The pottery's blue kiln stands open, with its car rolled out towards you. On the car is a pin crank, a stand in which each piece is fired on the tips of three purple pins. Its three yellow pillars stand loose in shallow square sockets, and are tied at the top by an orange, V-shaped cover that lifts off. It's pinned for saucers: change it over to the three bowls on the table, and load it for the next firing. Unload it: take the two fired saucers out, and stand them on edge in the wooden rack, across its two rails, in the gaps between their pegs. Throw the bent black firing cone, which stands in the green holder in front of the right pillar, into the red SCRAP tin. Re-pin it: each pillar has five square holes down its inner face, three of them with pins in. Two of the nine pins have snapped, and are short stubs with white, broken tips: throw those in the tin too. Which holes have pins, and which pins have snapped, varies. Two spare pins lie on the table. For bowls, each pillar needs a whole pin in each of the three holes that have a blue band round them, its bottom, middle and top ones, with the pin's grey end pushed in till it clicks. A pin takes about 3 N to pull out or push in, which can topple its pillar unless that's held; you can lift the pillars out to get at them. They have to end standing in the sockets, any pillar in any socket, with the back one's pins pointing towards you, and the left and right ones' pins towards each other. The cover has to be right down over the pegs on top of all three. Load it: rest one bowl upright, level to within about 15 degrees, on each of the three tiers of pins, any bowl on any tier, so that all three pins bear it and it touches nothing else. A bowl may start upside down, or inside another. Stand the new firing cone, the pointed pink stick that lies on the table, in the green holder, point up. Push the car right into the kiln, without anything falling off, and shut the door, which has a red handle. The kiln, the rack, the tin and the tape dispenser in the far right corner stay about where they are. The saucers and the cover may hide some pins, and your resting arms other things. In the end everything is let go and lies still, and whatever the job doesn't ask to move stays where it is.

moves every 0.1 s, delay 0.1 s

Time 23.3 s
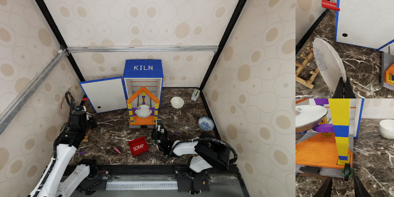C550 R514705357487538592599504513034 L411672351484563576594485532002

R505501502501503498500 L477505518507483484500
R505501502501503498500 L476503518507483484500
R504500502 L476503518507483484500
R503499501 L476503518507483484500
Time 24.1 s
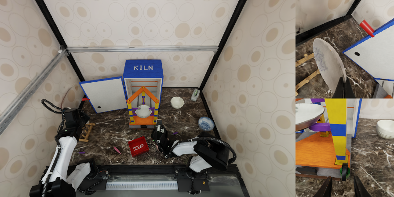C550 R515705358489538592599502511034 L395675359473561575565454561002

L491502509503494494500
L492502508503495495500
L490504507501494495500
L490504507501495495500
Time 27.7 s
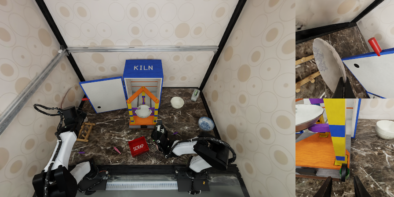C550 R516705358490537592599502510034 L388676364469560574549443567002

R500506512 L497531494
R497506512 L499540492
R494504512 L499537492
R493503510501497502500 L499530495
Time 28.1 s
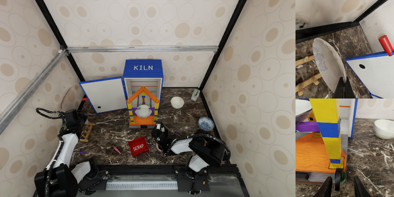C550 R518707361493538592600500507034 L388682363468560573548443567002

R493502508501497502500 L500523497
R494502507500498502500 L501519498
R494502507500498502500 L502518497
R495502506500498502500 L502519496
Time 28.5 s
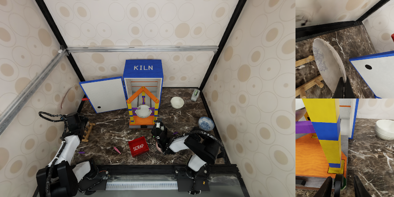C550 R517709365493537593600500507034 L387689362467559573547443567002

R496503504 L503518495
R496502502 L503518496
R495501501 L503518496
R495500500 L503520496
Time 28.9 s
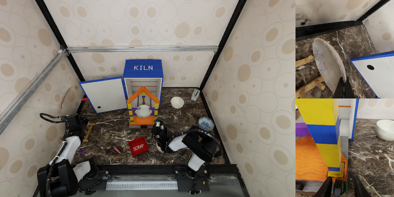C550 R517709366493537593600500507034 L387691362467558574548443567002

R496501499 L503518495
R497501499 L503515495
R497501499 L503513495
R497501499 L503513495
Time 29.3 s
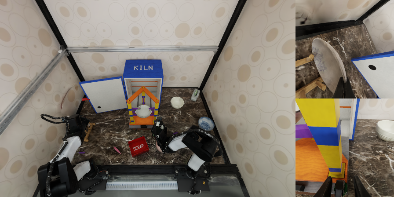C550 R517709366493537593600501507034 L387693362467558574548443567002

R497501499 L503513495
R497501498 L503513494
R497501499 L503513494
R497501499 L503512495
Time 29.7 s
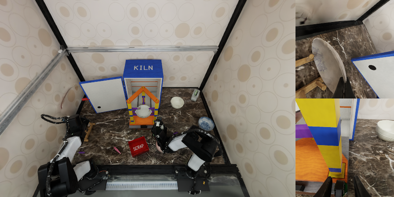C550 R517709366493537593600501507034 L387694362467558574548442566002

R497501498 L503509496
R497501499 L503508496
R497501499 L503508496
R497501499 L503508496
R497501499 L503508496
R497501498 L503508496
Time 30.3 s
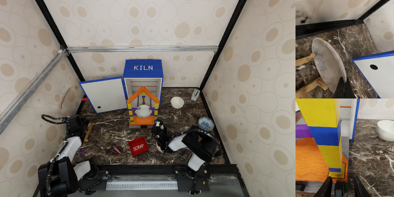C550 R517709366493537593600501507034 L387694362467559574548443567002

R497501499 L503508496
R498501499 L502507496
L502504498
L501502499
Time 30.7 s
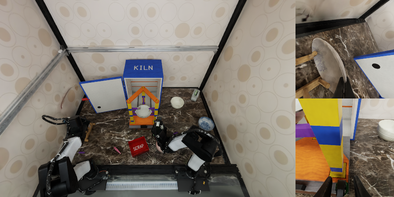C550 R516709366492537593600501508034 L387696361467560573547443567002

L501501499
L501501499
L501501499
L501501499
L501502499
hold
L501502499
hold
R501501499500500500495 L500501499500499500520
R501501499500500500495 L500501499500499500520
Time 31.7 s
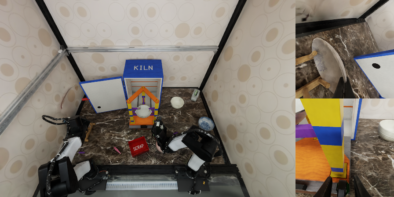C550 R516709366491537593600502509033 L387696361467560573547443567005

R501501499500500500492 L500502498500499500512
R501502499500500500492 L500504497
R501502499499500499492 L500505496
R501502499499500499492 L500505496
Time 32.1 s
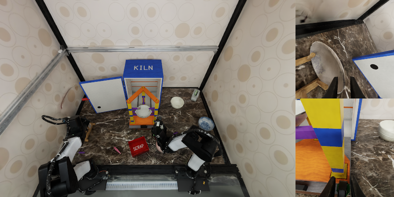C550 R516709366491536593600502509023 L387695362467558575548442566021

R501502498499500499492 L500505496
R501502498499500499492 L500506496
R501502498499500499494 L500505496
R502502499499500499495 L500506496
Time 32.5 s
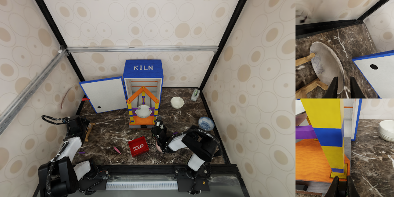C550 R515709366491536593600502509012 L387695362467558575548442566021

R502502499499500499495 L500506495
R502502499499500499495 L500506495
R501502498499500499506 L500506495497499499500
R501502498 L501506495
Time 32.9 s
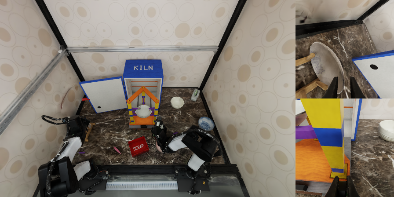C550 R515709366491536593600502509011 L387695362467558575548442566021

R501502498 L501506495
R502502499 L501506495
R502502499 L500506495
R502502499 L500506495
R501502499 L501506495
R501502498 L501506496
R501502498 L501506495
R501502499 L500506495
R502502499 L500506495
R502502499 L500506495
R501502498 L501506496
R501502498 L501506496
R501502498 L501505496
R502502499 L500505496
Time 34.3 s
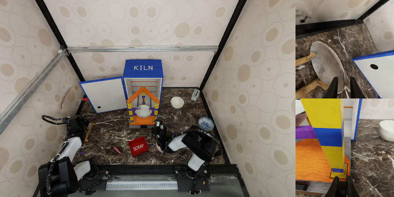C550 R516709366491536593600502509011 L387695362467558574548442566021

R502502499 L500505496
R501502499 L500504496
R501502499 L500504496
R501502499 L500504496
R501502499 L500505497
R501502499 L500505497
R501502498 L500504497
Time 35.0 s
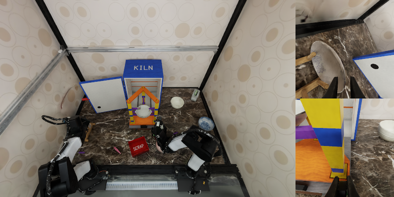C550 R516709366491536593600502509011 L387695362467558574548442566021

R501502499 L500504497
R501502499 L500504497
R501502499 L500504497
R501502499 L500504497
R501502499 L500503498
R501502499 L499502498
R501502498 L499502498
R501494498 L503493491
R502486499 L506484484
R501480495498499499500 L508477480
R502478492498498499500 L510476481
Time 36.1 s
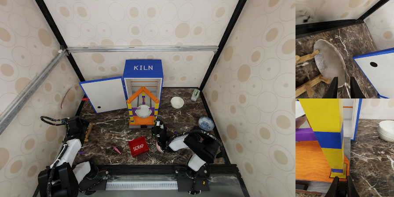C550 R516707366491537592600502509012 L388692358467558574548442566021

R501479486495496498500 L511478483497499498500
R498482481493493497500 L512478483496499498500
R493483475491489497500 L514476483496499498500
R489484471490486498500 L516474483496498498500
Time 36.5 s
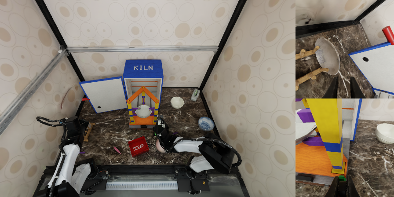C550 R517701362488542590599500514012 L392684354467557575549442565021

R481491471489482497500 L519471484497498498500
R475498472489480495500 L521469484497497499500
R478501481492484496500 L513479487497496499500
R474500482494483496500 L512479486496495499500
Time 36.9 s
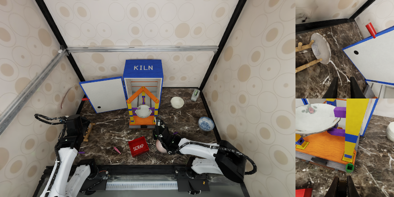C550 R513699353475552582596499529012 L400674350470557577551441563021

R470497482495481497500 L512478485496494499500
R462494479495477497500 L509481489497495499500
R459494478495475497500 L501489492498494500500
R459497477494474496500 L493501493497493500500
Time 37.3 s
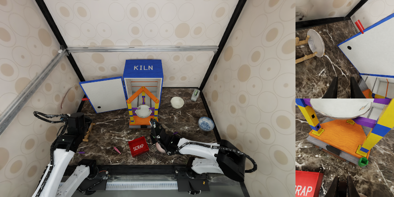C550 R507701347466559573590497544012 L406666348472557577551441563021

R459498476494474496500 L494502495497495500500
R459498476494473496500 L496500498498497500500
R459497475494473497500 L497499499
R459497475494473497500 L498498500
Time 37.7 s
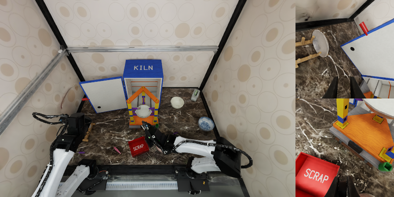C550 R496702340454567558576497565012 L404667347469559574548442566021

R459497474494473497500 L498497500
R462501475495475498500 L498497500
R465504477495477498500 L497497500
R473512483497482499500 L497497500
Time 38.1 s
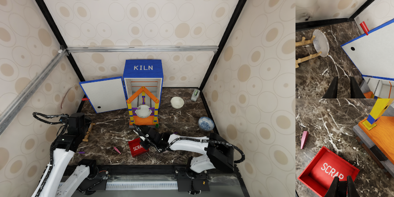C550 R485705332445574539557499582012 L404667346469559574548443566021

R478514488498487501500 L498497500
R483511493500491503500 L498497500
R484508497501494505500 L498497500
R487508498502495505500 L498497500
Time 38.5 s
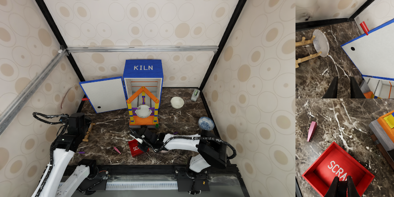C550 R482710328445578529548500588012 L404667346469559574548443566021

R489508499502496504500 L498497500
R490507499502497504500 L498497500
R489505500502497505500 L497497500
R490505500502498505500 L498497500
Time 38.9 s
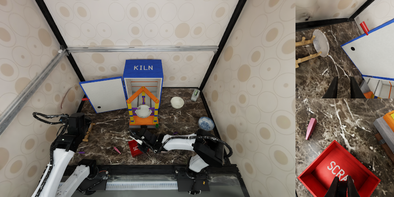C550 R481714328444578528546501589012 L404667346469559574548443566021

R490505500502498504500 L498497500
R491503500502498504500 L498497500
R491500500502498504500 L498497500
R491499499502498504500 L498497500
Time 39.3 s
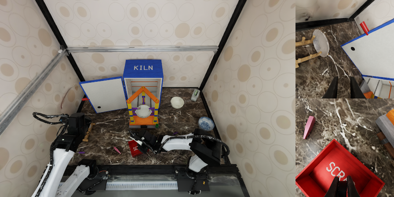C550 R481717328444578528546501589012 L404667346469559574548443566021

R491498499501498504500 L498497500
R492498499501498504500 L497497500
R493499499501498503500 L497497500
R493499499501498503500 L498497500
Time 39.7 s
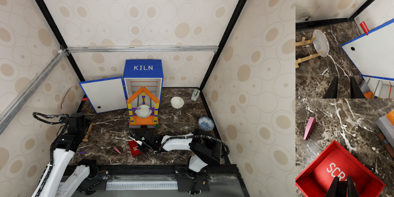C550 R481717328443577528546501589012 L404667346469559574548443566021

R493499499501498503500 L498497500
R493499499501498503500 L498497500
R493499499501498503500 L498497500
R493499499501498503500 L498497500
R493499499501498503500 L498497500
R494499499501498502500 L497497500
R496498499 L498497500
R497498500 L498497500
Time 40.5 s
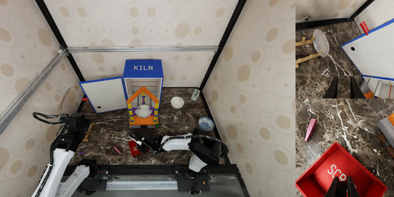C550 R480717328442576528545501589012 L404667346469559574548443566021

R498499500 L498497500
R498499500 L497497500
L498497500
L498497500
L498497500
L498497500
L498497500
L498497500
L497497500
L498497500
L498497500
R500499500500500501523 L498497500
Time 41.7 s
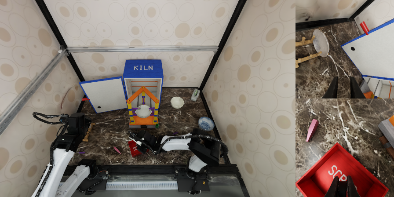C550 R479717327441576528544501590012 L404667346469559574548443566021

R500499500500500501523 L497497500
R500499500500500500514 L498497500
L498497500
L498497500
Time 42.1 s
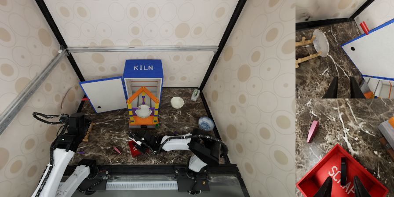C550 R479716327440575528544501590034 L404667346469559574548443566021

L498497500
L498497500
L498497500
L498497500
L498497500
L498497500
L498497500
L498497500
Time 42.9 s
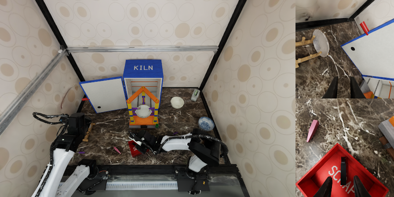C550 R479717327441575528544501590034 L404667346469559574548443566021

L497497500
L497497500
L498497500
L498497500
L498497500
R499499501 L497497500
L498497500
L498497500
L498497500
L498497500
L498497500
L498497500
L497497500
L498497500
L498497500
L498497500
L498497500
L498497500
R501484501 L503497500499502503500
R502469501 L507498501498506507500
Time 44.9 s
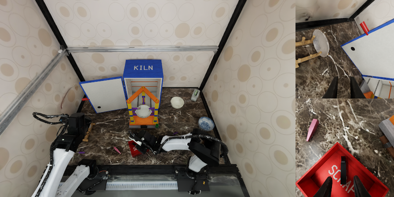C550 R479717327441576528544501590034 L404667346469559574548443566021

R503456501501501501500 L511499501497509510500
R512454503501502502500 L513499501496511512500
R523462504500503500500 L513501501495512513500
R529476504499503497500 L511502500495511513500
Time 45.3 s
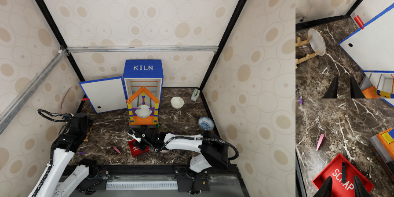C550 R477703328437572529543501590034 L408667347472559576557446563021

R535481508499505497500 L511502500494511513500
R539483511500505499500 L511503500494511514500
R542483511500506501500 L511504500494511514500
R543485510500505502500 L511502500495511514500
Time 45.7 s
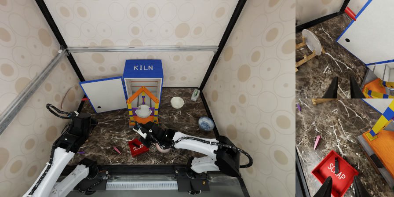C550 R485694331437570534548500588034 L413667347476558577570455556021

R544492507499504501500 L510502500495511514500
R545497506498504500500 L511503501495512514500
R532503501497502499500 L506502501496508511500
R531502501497501499500 L507502501496508511500
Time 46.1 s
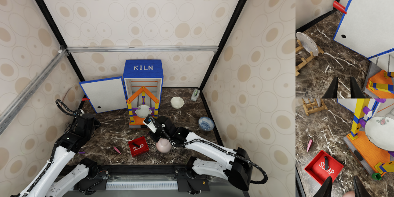C550 R499684338436564543556500583034 L418668347480559578582466547021

R533501502497501500500 L509501501496509511500
R540496506498503501500 L512501501496511513500
R529498501 L508500501497508510500
R526497499498500501500 L507499501497508511500
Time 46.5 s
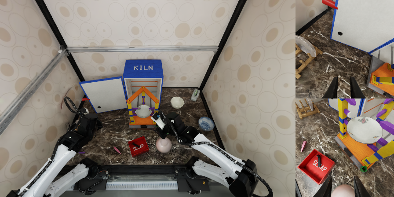C550 R510679342437561548561500579034 L421669347483560578589475539021

R527495501498500502500 L508498501497509511500
R533488505499502504500 L512498501497511513500
R529476507501502505500 L514497501498513513500
R521468506502501506500 L514496502499513514500
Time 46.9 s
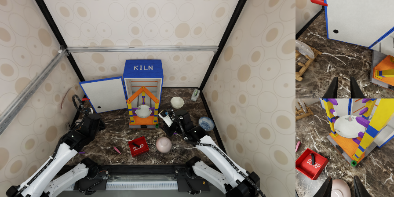C550 R519677345439560551565501576034 L424671347485561578594483531021

R515467505502500506500 L512495503499512513500
R509467505502501506500 L512495503500512513500
R504466505501501506500 L513494504500512513500
R501464507501502505500 L514493504501513512500
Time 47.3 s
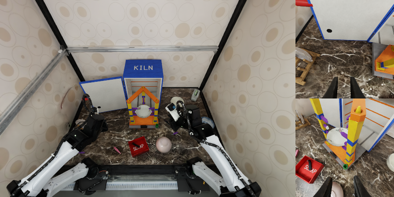C550 R526664350438552559569500573034 L429672347489562578599497516021

R496464513502504506500 L515492505501513513500
R492469518501506506500 L516492506501514513500
R492477519500507506500 L516492506502513512500
R486479526502508506509 L516491506502513511500
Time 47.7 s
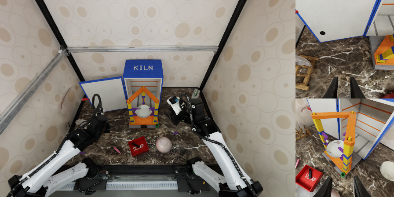C550 R525652353437546563570499571034 L433673347492562578600508504021

R483479532504509506509 L517491505502513511500
R486484527503508505505 L513490505502510508500
R486485529504508506506 L513490505502510508500
R485484530506508506506 L513490506502510509500
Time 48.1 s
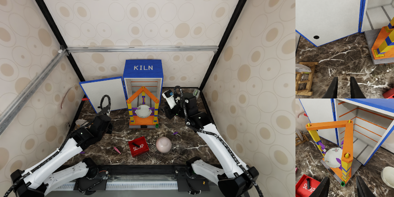C550 R518648362439544566574501568044 L438674347496563577597520489021

R481486532506507506505 L516491505502512510500
R481489532505507505500 L517491505503512509500
R485491530505507505500 L516491505503512509500
R486490528505506505500 L516491506503511509500
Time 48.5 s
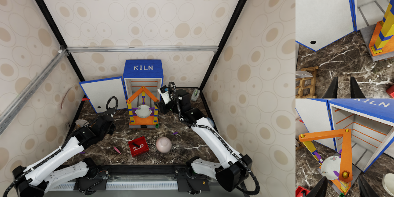C550 R512647370440541569576501565050 L441674347499563577593529478021

R487493525504505505500 L516491506503511509500
R487495524503504504500 L516491506503511508500
R490495519503503504500 L516490506504512509500
R493494514503503504500 L518490506504513509500
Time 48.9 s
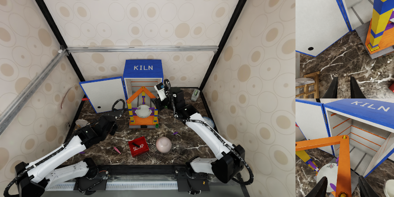C550 R508648377442539572578500563050 L445675347501563577587538467021

R496493508502502504500 L521490505504515510500
R497493506502502503500 L522490505504516511500
R498494505501502503500 L524491506504518512500
R499495504501502502500 L527491506504519513500
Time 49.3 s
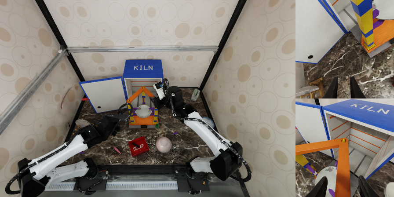C550 R507648379442537573578500562050 L448675348505563578578547458021

R499496504 L529492506503520514500
R499496504 L531492505503522514500
R499496504 L530492505504522513500
R499496503 L530493504504523513500
